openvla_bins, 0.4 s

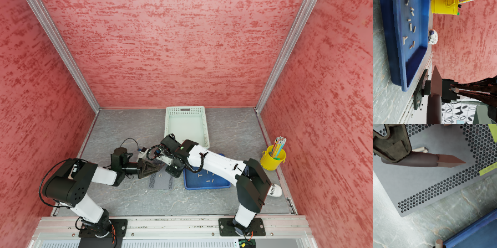R -58 217 815, -23 49 84, 47 -70 54, 4. L -143 222 838, 99 7 13, 14 -65 -74, 10. Camera 888, 0 -64 -77

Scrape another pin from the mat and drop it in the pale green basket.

126 131 131 126 132 137 0 135 133 123 128 133 134 0
